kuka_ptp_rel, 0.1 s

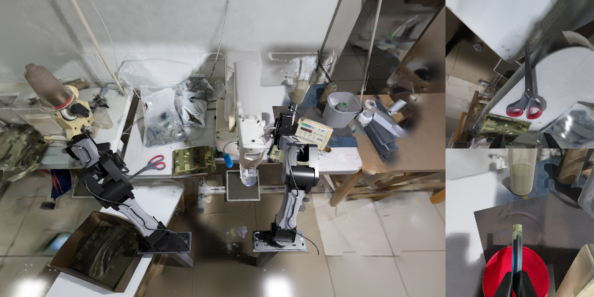R joints -6 110 65 16 16 8, 523 -329 110, 80 -36 -48, -41 -91 1, 9. L joints 43 108 88 -74 22 -80, 288 416 106, 20 -31 -93, 83 56 -1, 35. Camera -192 -28 985, 54 1 -84, -1 -100 -3

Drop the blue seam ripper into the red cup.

R: PTP_REL {A1 -0.04, A2 -0.02, A3 -0.14, A4 0.19, A5 -0.12, A6 -0.14}
R: GRIP(4.3)
L: GRIP(35.3)
